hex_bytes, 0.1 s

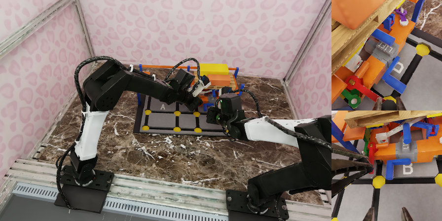R 201 637 576, -17 56 81, 97 25 3, 30. L 155 652 653, 66 63 40, 51 0 -86, 17. Camera 746, 0 74 67, 100 0 0

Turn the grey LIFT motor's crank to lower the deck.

7AA83787B7F08007FAADF800800800800800800E02
